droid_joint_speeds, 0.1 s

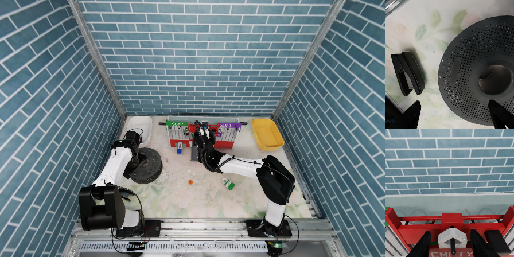R joints 50 108 69 27 51 10, 425 -4 227, 99 -3 -14, -3 -100 0, 50. L joints 5 81 61 -64 -11 -55, 250 356 121, 9 20 -98, 86 -51 -2, 86. Camera -126 60 893, 64 -1 -77, 0 -100 1

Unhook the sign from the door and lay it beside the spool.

[0.00, 0.00, 0.00, 0.00, 0.00, 0.00, 0.46, -0.02, 0.01, 0.11, -0.09, 0.00, -0.02, 0.08]
